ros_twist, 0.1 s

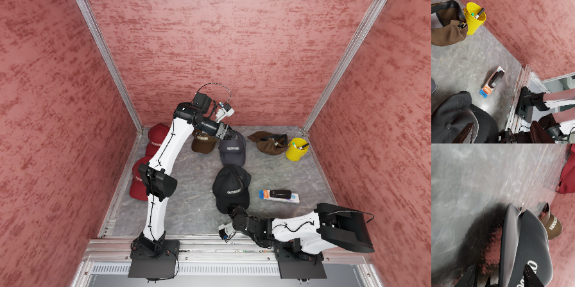R 165 -25 56, 69 44 -57, 34 50 80, 39. L 367 -13 344, -5 -87 -49, -68 -33 66, 50. Camera -117 60 890, 63 -1 -77, 1 -100 1

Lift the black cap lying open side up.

right_twist: {linear: {x: -0.040, y: -0.031, z: 0.076}, angular: {x: 0.06, y: 0.03, z: -0.10}}
right_gripper: {position: 0.040}
left_twist: {linear: {x: -0.004, y: -0.004, z: -0.003}, angular: {x: 0.03, y: 0.08, z: 0.03}}
left_gripper: {position: 0.050}
